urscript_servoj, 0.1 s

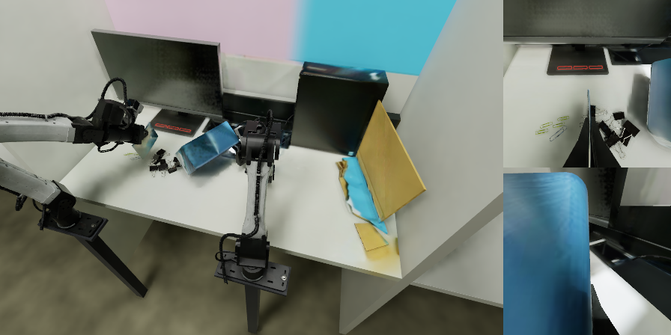R joints 9 130 51 67 -51 -8, 445 -110 54, 49 86 -13, 87 -50 -2, 2. L joints -25 72 38 -7 -14 -15, 340 197 133, 78 -9 -62, -8 -100 6, 2. Camera -280 -387 767, 65 18 -74, 26 -96 0
servoj([0.1530, 2.2612, 0.8852, 1.1624, -0.8902, -0.1467]) # right
rq_move(248) # right
servoj([-0.4318, 1.2507, 0.6714, -0.1199, -0.2439, -0.2703]) # left
rq_move(248) # left

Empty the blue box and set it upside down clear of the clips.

rq_move(255) # right
servoj([-0.4318, 1.2277, 0.6881, -0.1504, -0.2317, -0.2701]) # left
rq_move(255) # left
